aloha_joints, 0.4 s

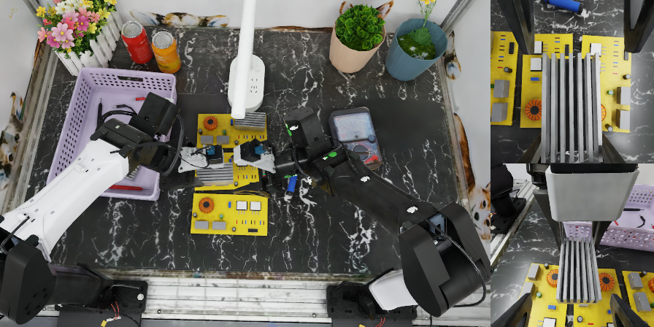R joints 30 93 53 -9 -55 -43, 254 6 142, -10 89 -44, 99 11 0, 73. L joints -26 88 66 -51 27 56, 256 92 131, 3 -51 -86, -100 -7 1, 44. Camera -2 -3 895, 35 -1 -94, 2 -100 2
[-0.451, 1.540, 1.145, -0.894, 0.465, 0.985, 0.48, 0.515, 1.617, 0.931, -0.157, -0.953, -0.754, 0.79]

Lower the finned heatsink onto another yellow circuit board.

[-0.451, 1.540, 1.145, -0.894, 0.465, 0.985, 0.03, 0.548, 1.668, 0.934, -0.071, -0.920, -0.696, 0.79]
